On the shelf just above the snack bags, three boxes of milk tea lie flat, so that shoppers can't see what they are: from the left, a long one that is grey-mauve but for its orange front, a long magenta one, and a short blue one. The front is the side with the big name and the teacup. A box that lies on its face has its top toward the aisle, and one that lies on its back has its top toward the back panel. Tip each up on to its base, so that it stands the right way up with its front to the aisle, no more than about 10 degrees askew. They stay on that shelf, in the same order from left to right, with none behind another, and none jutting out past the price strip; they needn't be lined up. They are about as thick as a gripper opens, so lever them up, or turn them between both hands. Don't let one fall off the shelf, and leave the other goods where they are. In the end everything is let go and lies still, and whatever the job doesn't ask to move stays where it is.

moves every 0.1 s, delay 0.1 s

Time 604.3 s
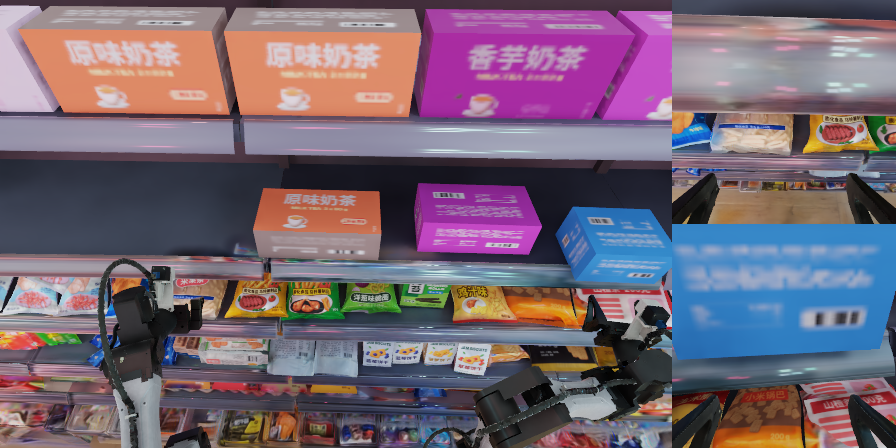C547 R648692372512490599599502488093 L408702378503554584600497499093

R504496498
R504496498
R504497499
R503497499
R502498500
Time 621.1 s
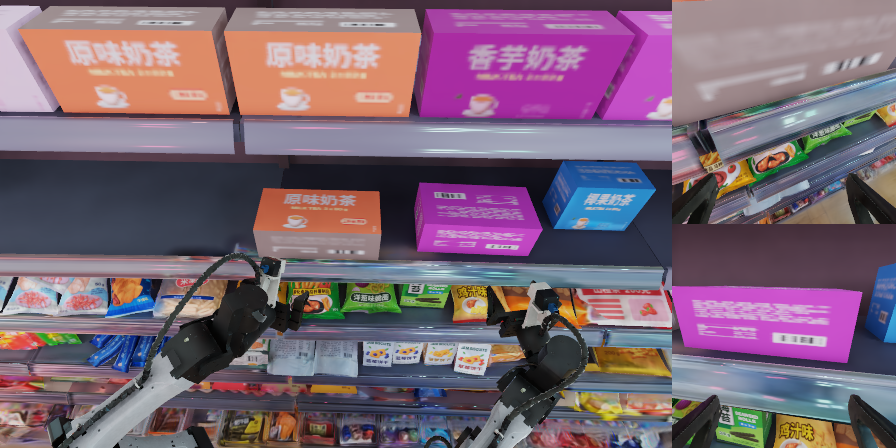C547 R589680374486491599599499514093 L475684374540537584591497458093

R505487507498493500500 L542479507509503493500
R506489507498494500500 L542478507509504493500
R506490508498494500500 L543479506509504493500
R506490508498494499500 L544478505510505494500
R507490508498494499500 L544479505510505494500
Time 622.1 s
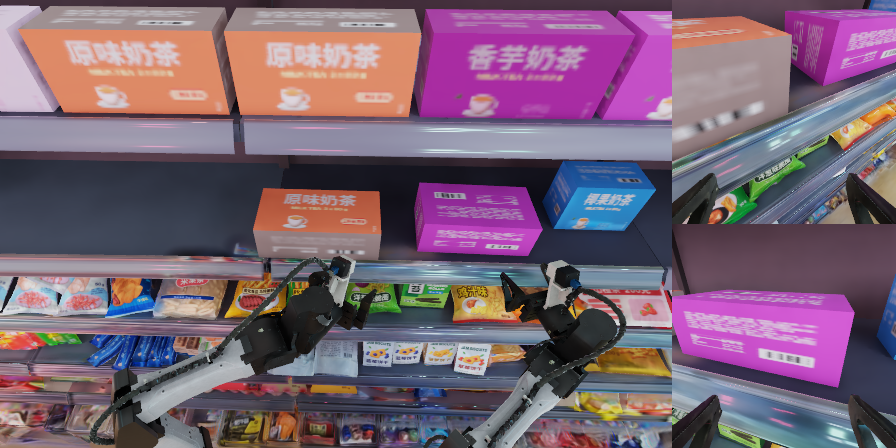C547 R596676381472497596596500528093 L513680376556522580582498443093

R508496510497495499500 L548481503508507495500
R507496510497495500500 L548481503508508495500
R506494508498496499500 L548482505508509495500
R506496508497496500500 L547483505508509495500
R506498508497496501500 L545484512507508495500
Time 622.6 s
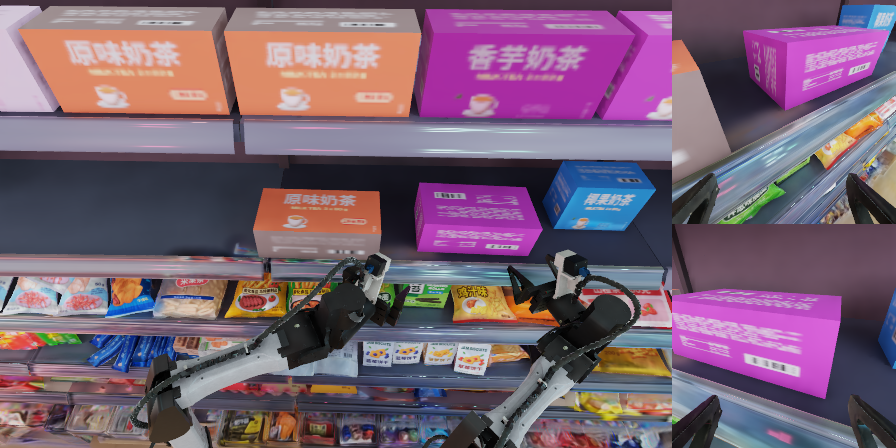C547 R600675384468499595595500532093 L529678378562516577578500437093

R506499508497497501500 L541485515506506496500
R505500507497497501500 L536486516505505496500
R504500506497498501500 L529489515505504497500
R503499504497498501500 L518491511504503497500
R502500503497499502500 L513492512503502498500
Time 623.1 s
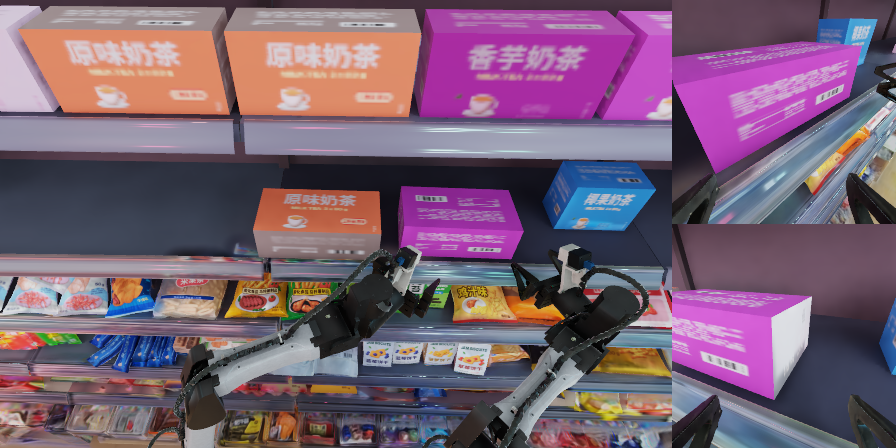C547 R602674386465500594594499535093 L543676382567511573574500432093

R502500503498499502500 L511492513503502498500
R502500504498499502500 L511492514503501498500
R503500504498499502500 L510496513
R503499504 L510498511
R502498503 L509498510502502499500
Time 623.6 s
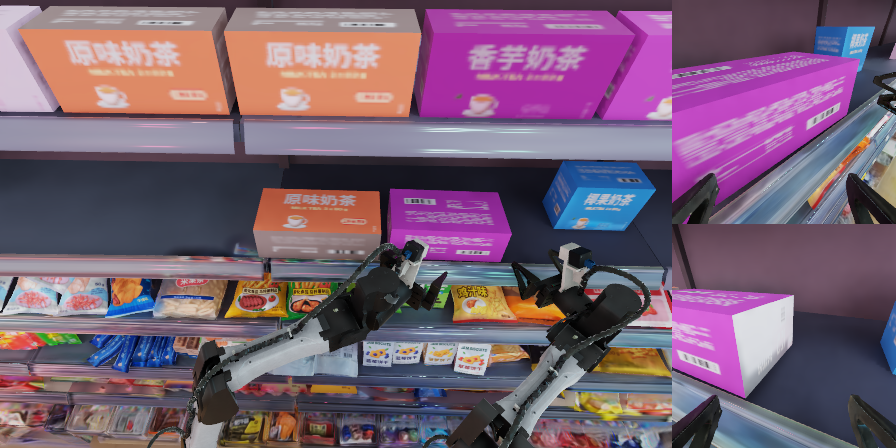C547 R602675387464501593593500536093 L547675385568509573573499432093

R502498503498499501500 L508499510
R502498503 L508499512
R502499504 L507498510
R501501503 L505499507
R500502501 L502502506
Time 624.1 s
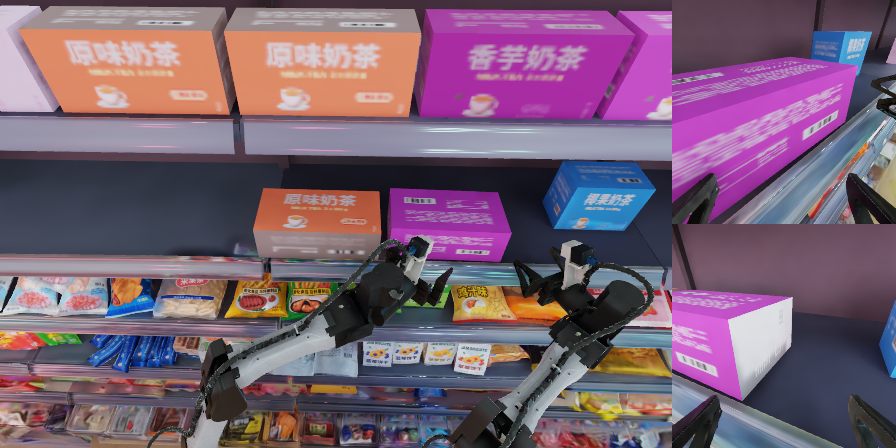C547 R603674387464502593593501536093 L549674386569507572572499431093

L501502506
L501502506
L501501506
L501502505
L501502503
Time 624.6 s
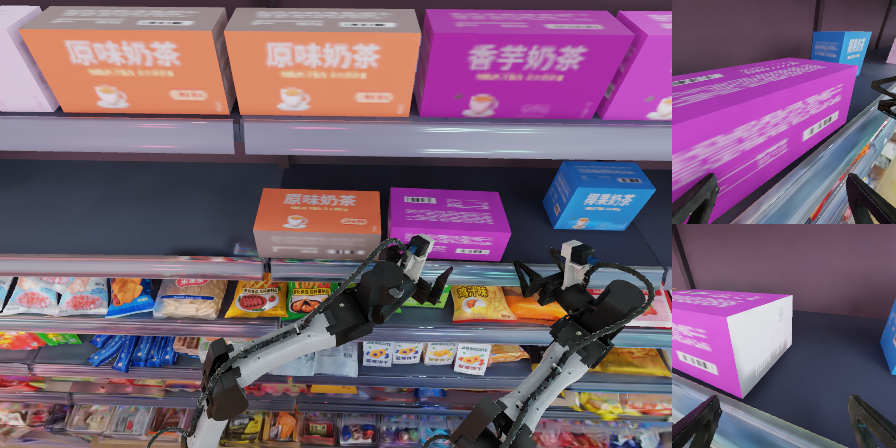C547 R603674387464502593593502536093 L549674388569507572572500431093

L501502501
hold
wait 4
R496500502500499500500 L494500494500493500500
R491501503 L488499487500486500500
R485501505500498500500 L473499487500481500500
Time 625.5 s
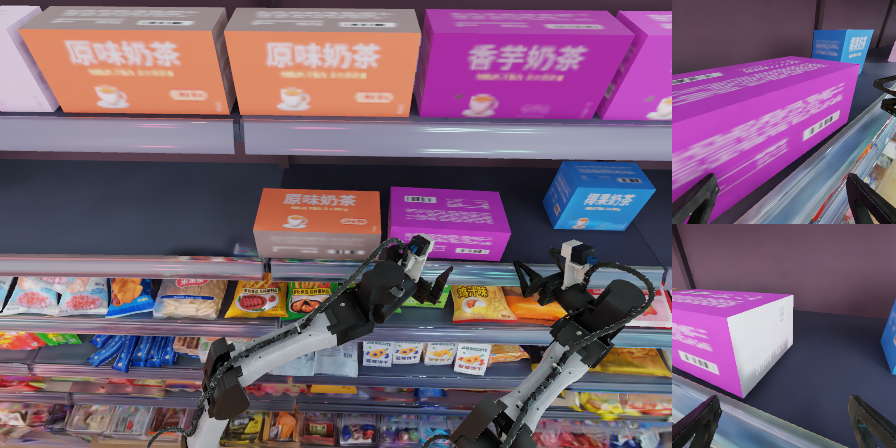C547 R602674388463502593593502537093 L549674388567507574575501433093

R482502506500498500500 L459498488500477500500
R487502504 L460492491500482498500
R487503503500501500500 L457477498502482495500
R486505504500501500500 L457471504503483493500
R481507505 L467475512502486494500
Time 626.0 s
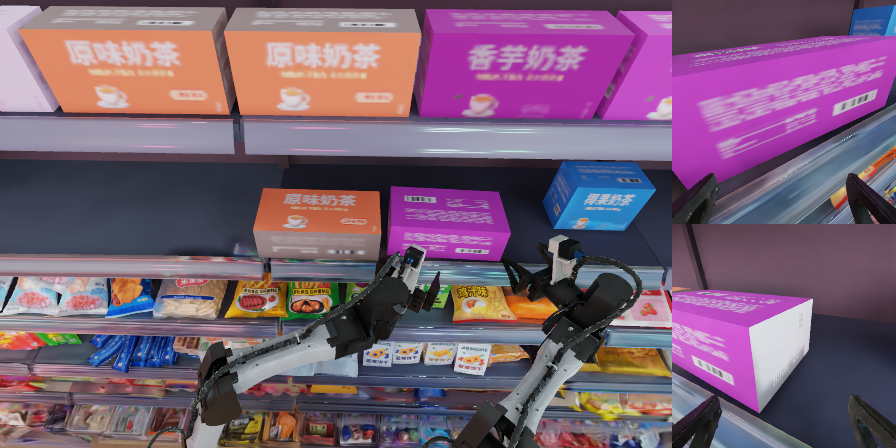C547 R595674390457502590590501543093 L540678388550510586586504450093

R481507506499500501500 L477481519501489495500
R482506506 L486484521501492496500
R483506507500501501500 L495489520500495497500
R483507507499501501500 L501499518
R484507507 L503504518
